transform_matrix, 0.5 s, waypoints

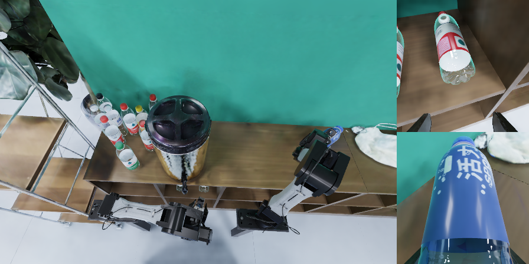R 343 -606 366, 51 -71 -48, -81 -59 2, 68. L 95 -53 83, 86 -24 -45, -28 -96 -2, 59. Camera -130 -30 1155, 54 1 -84, 5 -100 2
right matrix: 0.300 -0.809 0.506 0.343 -0.381 -0.587 -0.714 -0.606 0.874 0.021 -0.485 0.366; gripper: 0.068
left matrix: 0.424 -0.279 0.862 0.095 -0.139 -0.960 -0.242 -0.053 0.895 -0.017 -0.446 0.083; gripper: 0.059

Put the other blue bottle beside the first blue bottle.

right matrix: 0.288 -0.810 0.511 0.334 -0.369 -0.586 -0.721 -0.612 0.884 0.019 -0.467 0.373; gripper: 0.065
left matrix: 0.424 -0.278 0.862 0.095 -0.140 -0.960 -0.241 -0.053 0.895 -0.019 -0.446 0.083; gripper: 0.060
